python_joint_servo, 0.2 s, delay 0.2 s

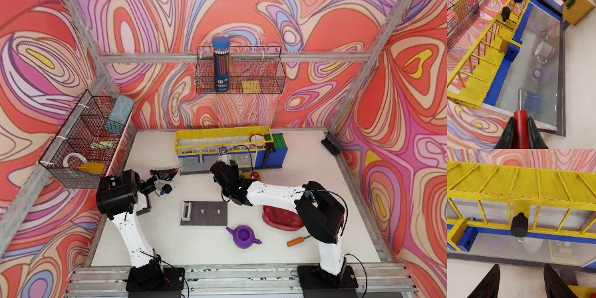R joints 54 115 78 8 42 18, 406 63 169, 92 13 -37, 16 -99 5, 45. L joints 20 122 38 80 72 67, 404 284 102, 62 -78 -3, -38 -27 -88, 16. Camera -118 65 891, 64 -1 -77, -1 -100 0
right.servo_j([0.944, 2.000, 1.353, 0.132, 0.726, 0.313])
right.gripper.move(0.045)
left.servo_j([0.348, 2.133, 0.663, 1.394, 1.254, 1.161])
left.gripper.move(0.016)

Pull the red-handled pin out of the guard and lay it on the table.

right.servo_j([0.974, 2.035, 1.392, 0.245, 0.861, 0.321])
right.gripper.move(0.046)
left.servo_j([0.412, 2.067, 0.582, 1.287, 1.124, 0.963])
left.gripper.move(0.012)
